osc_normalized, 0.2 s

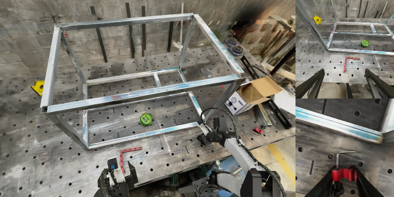R 250 -260 54, 38 9 -92, 20 -98 -1, 48. L 185 253 294, 83 0 -56, 0 -100 0, 93. Camera 58 188 954, 52 -20 -83, -31 -95 3

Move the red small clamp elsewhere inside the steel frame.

[-0.003, 0.002, -0.058, 0.002, 0.005, 0.000, 0.11, 0.000, 0.000, 0.000, 0.000, 0.000, 0.000, -1.00]
